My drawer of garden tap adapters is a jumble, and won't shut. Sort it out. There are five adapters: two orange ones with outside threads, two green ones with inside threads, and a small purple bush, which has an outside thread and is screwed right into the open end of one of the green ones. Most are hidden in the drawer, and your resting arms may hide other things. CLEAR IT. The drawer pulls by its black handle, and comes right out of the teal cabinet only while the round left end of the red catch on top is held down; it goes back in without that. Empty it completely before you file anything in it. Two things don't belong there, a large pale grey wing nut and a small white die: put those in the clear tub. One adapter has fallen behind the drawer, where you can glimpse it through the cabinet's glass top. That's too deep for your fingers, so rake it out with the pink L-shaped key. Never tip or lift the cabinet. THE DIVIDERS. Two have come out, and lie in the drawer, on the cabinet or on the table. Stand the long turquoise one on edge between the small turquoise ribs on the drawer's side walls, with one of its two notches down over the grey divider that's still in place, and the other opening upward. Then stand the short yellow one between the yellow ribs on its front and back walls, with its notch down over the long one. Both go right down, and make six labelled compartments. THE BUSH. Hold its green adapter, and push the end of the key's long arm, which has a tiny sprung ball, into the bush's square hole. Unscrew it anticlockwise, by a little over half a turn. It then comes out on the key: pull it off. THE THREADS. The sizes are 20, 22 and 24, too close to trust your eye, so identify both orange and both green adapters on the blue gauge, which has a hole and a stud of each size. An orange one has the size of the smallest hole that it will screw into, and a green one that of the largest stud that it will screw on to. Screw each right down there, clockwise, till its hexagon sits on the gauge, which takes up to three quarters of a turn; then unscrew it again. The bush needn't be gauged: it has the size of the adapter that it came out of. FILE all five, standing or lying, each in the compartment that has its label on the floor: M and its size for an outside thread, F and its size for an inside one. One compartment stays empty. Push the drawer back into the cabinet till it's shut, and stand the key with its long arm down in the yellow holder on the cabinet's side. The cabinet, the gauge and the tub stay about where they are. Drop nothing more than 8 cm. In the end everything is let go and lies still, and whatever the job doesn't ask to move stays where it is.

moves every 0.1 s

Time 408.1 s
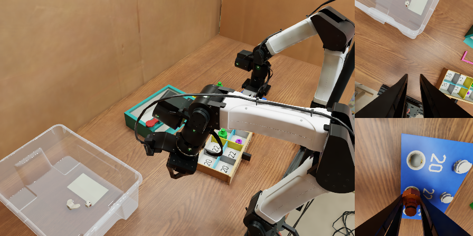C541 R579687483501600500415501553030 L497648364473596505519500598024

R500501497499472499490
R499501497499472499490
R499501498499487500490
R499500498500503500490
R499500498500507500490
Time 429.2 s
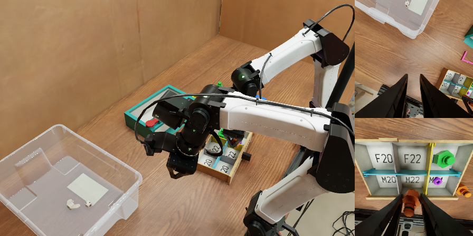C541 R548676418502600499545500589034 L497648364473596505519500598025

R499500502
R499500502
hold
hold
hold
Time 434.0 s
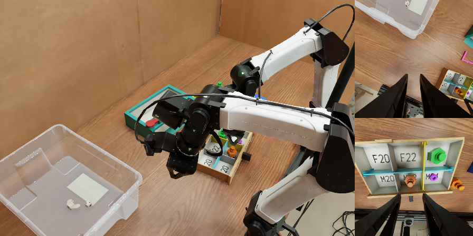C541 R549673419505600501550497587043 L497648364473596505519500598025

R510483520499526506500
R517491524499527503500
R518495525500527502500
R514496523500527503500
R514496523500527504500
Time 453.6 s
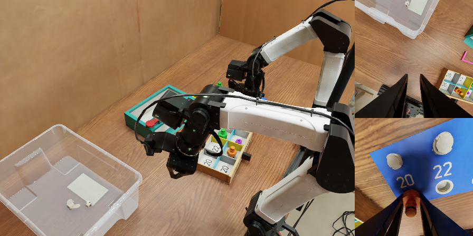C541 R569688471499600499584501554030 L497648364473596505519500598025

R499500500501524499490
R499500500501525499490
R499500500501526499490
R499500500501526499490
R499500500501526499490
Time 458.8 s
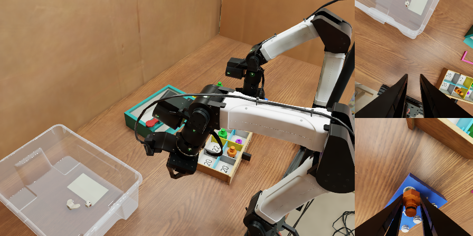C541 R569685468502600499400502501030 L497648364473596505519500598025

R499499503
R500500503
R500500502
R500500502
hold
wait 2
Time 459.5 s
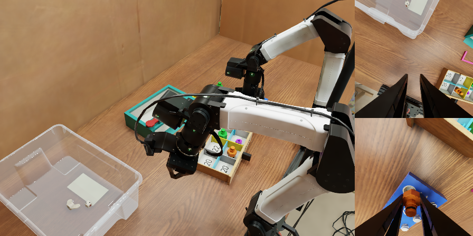C541 R569685469502600500400502501030 L497648364473596505519500598025

hold
R499482496500505500490
R497464493499510500490
R493457490500518501490
R487460486502523504490
R488474478501527502490
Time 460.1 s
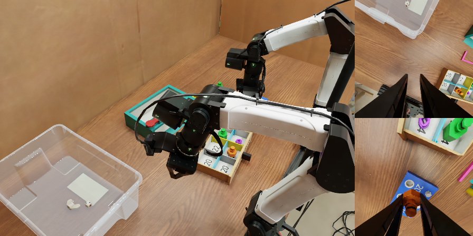C541 R568674467502600500401502513030 L497648364473596505519500598025

R489484474500530501490
R488491471500532501490
R488495469500533501490
R488496469500533500490
R488495469500534500490
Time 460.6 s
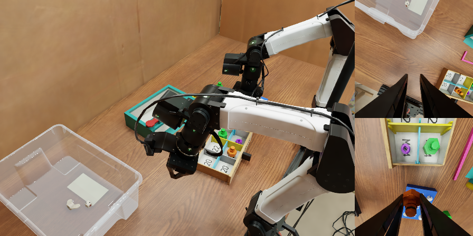C541 R562671455501600501412500547030 L497648364473596505519500598025

R487496469499534500490
R489498468499534499490
R489501468499534498490
R490502468499534498490
R489503468499534498490
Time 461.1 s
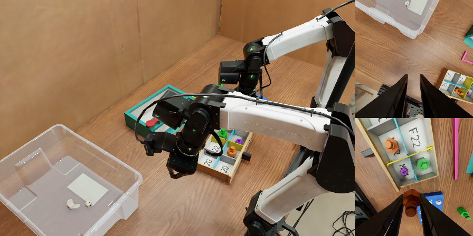C541 R556670443499600501431499572030 L497648364473596505519500598025

R489502468499534498490
R489503468499534498490
R490503468499533498490
R490503469499533497490
R490502469499533497490
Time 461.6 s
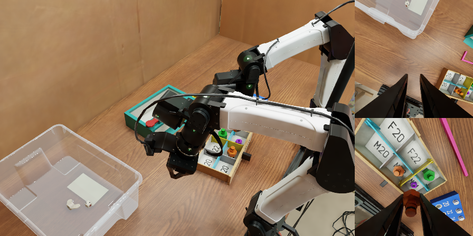C541 R551670431499600500460499592030 L497648364473596505519500598025

R489502468499534498490
R490503467499533498490
R490503467499533498490
R491504468499533497490
R491504468499533497490
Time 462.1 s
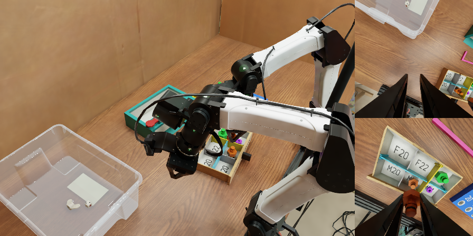C541 R544670417499600500499500600030 L497648364473596505519500598025

R490504467499533498490
R495503477500525498490
R496504479500523497490
R496505481500521497490
R495506480500520498490
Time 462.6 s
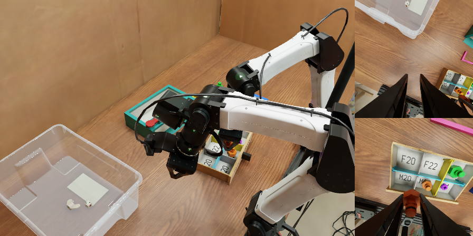C541 R540670408499600499527501596030 L497648364473596505519500598025

R499506485500515497490
R501508489500512497490
R501510491500510498490
R501512491500508498490
R501513491500507497490
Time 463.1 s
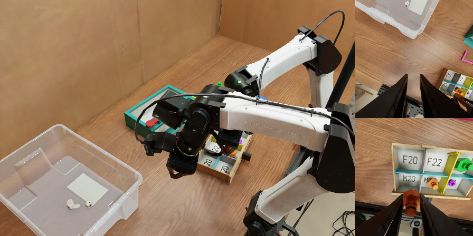C541 R539672405499600500538500593030 L497648364473596505519500598025

R500513491500507498490
R499513491500506498490
R499511490500506499490
R500509492500504499490
R500506494500503499490
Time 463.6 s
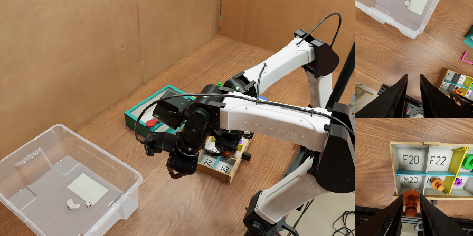C541 R539675403500600500543500590030 L497648364473596505519500598025

R501505496
R501505496
R501505496
R501505496
R500504496
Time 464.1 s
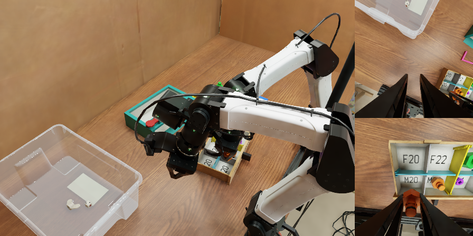C541 R539676403501600500544499590030 L497648364473596505519500598025

R500502497
hold
hold
hold
R502510501
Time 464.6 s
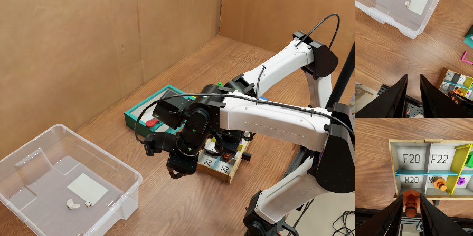C541 R539676402500600500545500589030 L497648364473596505519500598025

R504518502499500499490
R508520504
R512523506501501495490
R508522505500501496490
R508521505500501496490
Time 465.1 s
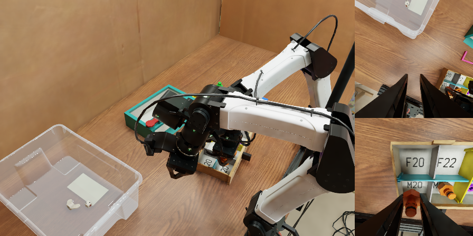C541 R537681401498600499545502589030 L497648364473596505519500598025

R508519506501501496490
R508517506501501496490
R506517506501501496490
R507515506501501496490
R507515506501501496490
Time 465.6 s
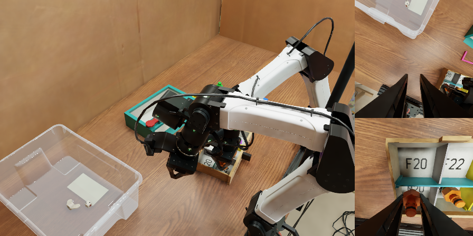C541 R536685401499600499545502589030 L497648364473596505519500598025

R506514505500501496490
R507513505500501496490
R507510506501501497490
R507507506
R507506507501501497490
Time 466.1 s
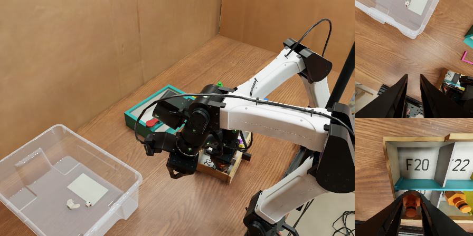C541 R536687401499600499545502589030 L497648364473596505519500598025

R508506507501501497490
R508506506500500497490
R508506505
R504503503
R501501502
hold
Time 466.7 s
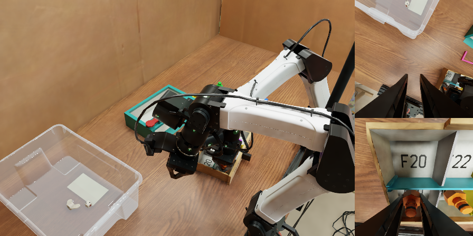C541 R538689401502600499545500589030 L497648364473596505519500598025

hold
R499499502
R499499501
hold
hold
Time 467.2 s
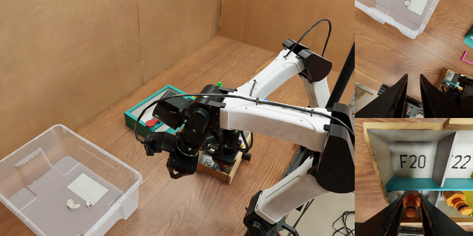C541 R538689402502600499545500589030 L497648364473596505519500598025

R500499500500500500514
R500499500500500500513
R499499500500500500511
hold
hold
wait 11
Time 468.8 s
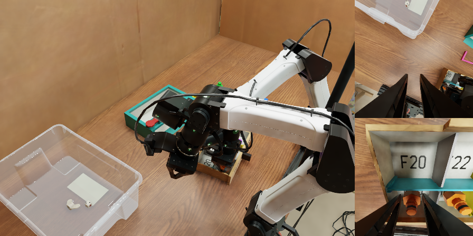C541 R538689402502600499545500589041 L497648364473596505519500598025

hold
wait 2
R497479499
R493458498
R492448502
R494449507499500504500
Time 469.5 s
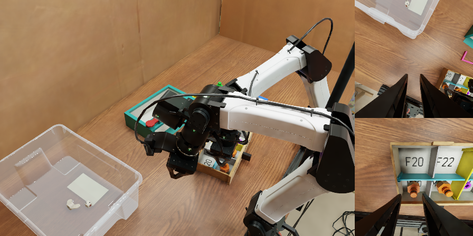C541 R537678402504600500545498589041 L497648364473596505519500598025

R502464523499500503500
R504473533499499504500
R508481541499498503500
R512490532
R512496531501496500500
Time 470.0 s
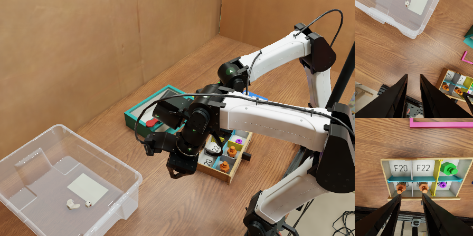C541 R537670414501600498547501588041 L497648364473596505519500598025

R512499533501496500500
R511498541500496500500
R508497531500497501500
R508496530500496501507
R509497533500495501507
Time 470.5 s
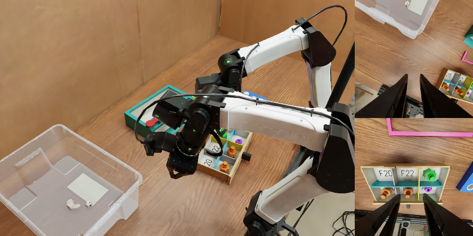C541 R539671429503600498546500589046 L497648364473596505519500598025

R510497540500495501500
R508496530500496502500
R508496528500495502500
R509497531500495501500
R509497539501496501500
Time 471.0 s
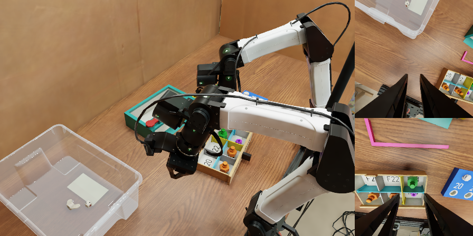C541 R540671445503600498545501590048 L497648364473596505519500598025

R509498529501497501500
R509498528501496501505
R509498531500495501505
R509497540501496501500
R507497529501496501500
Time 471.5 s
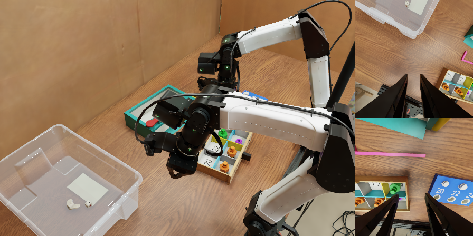C541 R543671460502600497544501590052 L497648364473596505519500598025

R505497528501495501500
R504497532501495501500
R503498540501496501500
R503500530500496500500
R503503528500495499506
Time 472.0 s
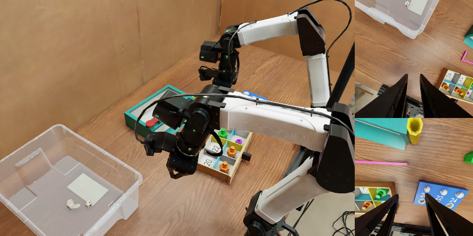C541 R544669474499600498543502590053 L497648364473596505519500598025

R504503531500495498506
R505503540500496498500
R505503529500496498500
R505503528500496499500
R505502531500496498500
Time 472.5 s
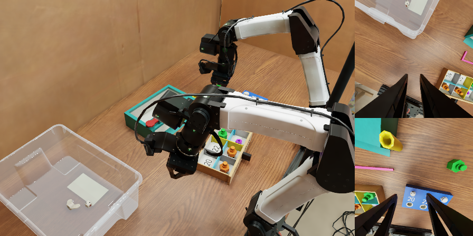C541 R545670488500600498541502591057 L497648364473596505519500598025

R505503539500496499500
R504504529500496498500
R505505528500496498506
R504505531500496498506
R505505539500496499500
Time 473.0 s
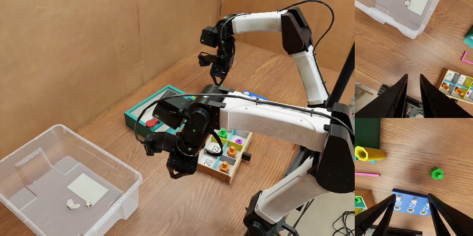C541 R546670503499600498539502592062 L497648364473596505519500598025

R506506529500497498500
R505512527499496498500
R503516525499496498500
R503519526499496498500
R506518523499497498500
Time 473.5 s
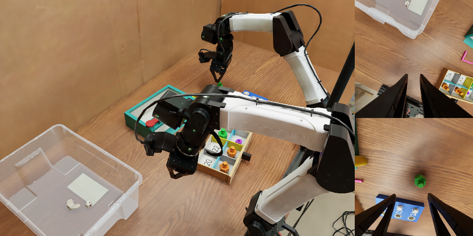C541 R547674515499600498538502593063 L497648364473596505519500598025

R505511514500498498500
R503511507
R501513504
R502517503
R502518504
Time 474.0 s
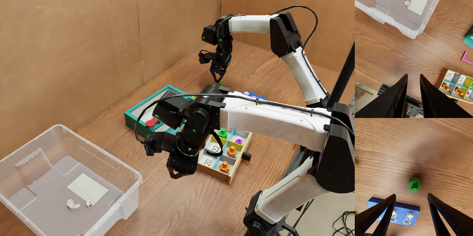C541 R547677519499600499536502593063 L497648364473596505519500598025

R504518502
R505518501499499497500
R505518501498499497500
R506519500498499497500
R505517499498499497500
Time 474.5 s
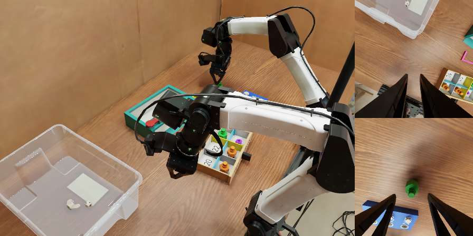C541 R547681521499600499536502593063 L497648364473596505519500598025

R505513499
R505512497499500497500
R505511497499500497500
R505511497499500497500
R505511496498500497500
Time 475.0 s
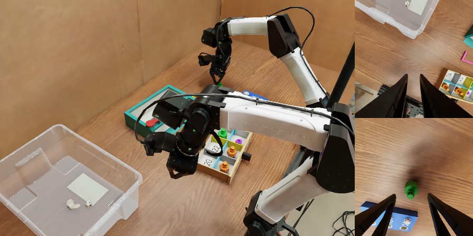C541 R547681521499600498536502593063 L497648364473596505519500598025

R505510496498500497500
R504508497
R502504499
hold
hold
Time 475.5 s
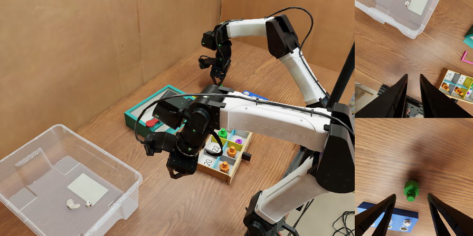C541 R548684520502600497536502593063 L497648364473596505519500598025

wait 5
R499498500
R499498501
R499498501
R499498501
R499498501
R499498501
R499498501
R499498500
R499498501
hold
R499500499501502501500
R499502497502504502500
R501508496501504501500
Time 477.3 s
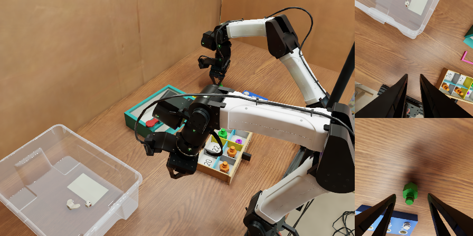C541 R547685521500600499536501593063 L497648364473596505519500598025

R505510492500504500500
R503506494
R503504494
R502501495
R502502495
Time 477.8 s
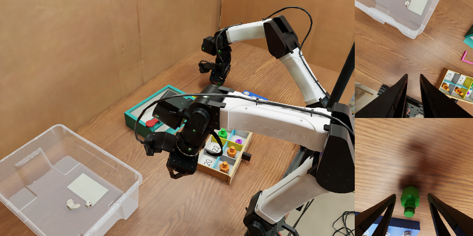C541 R548691521500600498538502592063 L497648364473596505519500598025

R502502495
R502502495
R502500495
R502499494
R502497495
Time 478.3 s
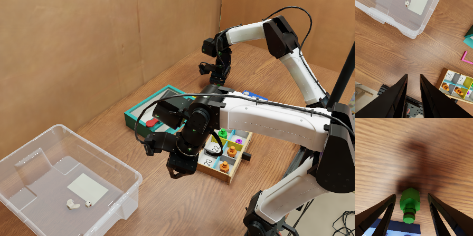C541 R548692520500600498538501592063 L497648364473596505519500598025

R502497496
R502497495
R501497495
R501495497
R500493499
R499493500
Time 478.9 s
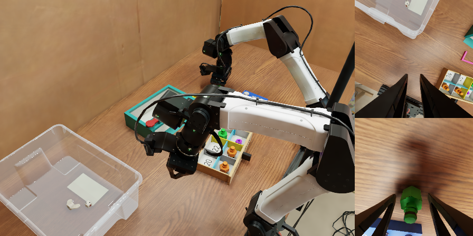C541 R550693519501600498540502592063 L497648364473596505519500598025

R499495501
R499498501
hold
hold
R500500500500500500460
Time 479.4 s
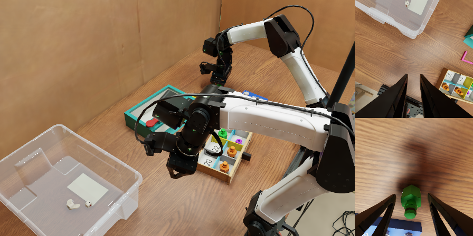C541 R549691520500600499540501592052 L497648364473596505519500598025

R500500500500500500460
R500500500500500500460
R500500500500500500469
R500500500500500500469
R500500500500500500469
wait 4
R499475501500496500490
